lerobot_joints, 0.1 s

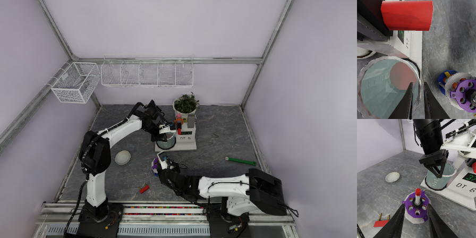R joints 76 76 35 10 38 21, 193 16 165, 78 51 -38, 54 -84 -1, 43. L joints -31 115 96 -52 24 51, 358 12 127, 4 -50 -87, -100 -6 -1, 18. Camera -132 -64 886, 64 0 -77, 0 -100 0
{"right_j1.pos": 75.7, "right_j2.pos": 76.0, "right_j3.pos": 34.9, "right_j4.pos": 10.3, "right_j5.pos": 38.1, "right_j6.pos": 20.5, "right_grip.pos": 47, "left_j1.pos": -30.7, "left_j2.pos": 115.3, "left_j3.pos": 96.1, "left_j4.pos": -51.8, "left_j5.pos": 23.9, "left_j6.pos": 51.2, "left_grip.pos": 20}

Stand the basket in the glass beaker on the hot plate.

{"right_j1.pos": 71.5, "right_j2.pos": 82.2, "right_j3.pos": 34.3, "right_j4.pos": 19.3, "right_j5.pos": 34.3, "right_j6.pos": 17.6, "right_grip.pos": 46, "left_j1.pos": -30.7, "left_j2.pos": 115.3, "left_j3.pos": 96.1, "left_j4.pos": -51.8, "left_j5.pos": 23.9, "left_j6.pos": 51.2, "left_grip.pos": 20}
